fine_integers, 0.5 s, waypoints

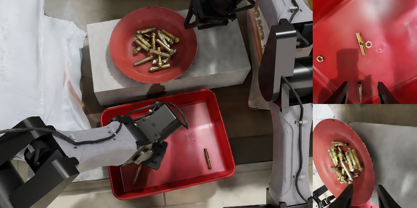R 473 -133 172, 1 51 -86, 19 -85 -49, 38. L 188 7 58, 13 -10 -99, -43 -90 4, 45. Camera 1 -13 907, 34 -1 -94, -7 -100 -1
47274,-13281,17151,-26009,-2479,-881,3839,18828,664,5755,29892,-6709,2274,4479

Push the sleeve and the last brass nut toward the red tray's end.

47259,-13264,17137,-26068,-2428,-886,3888,22557,-1490,4414,29527,-7542,4153,4518
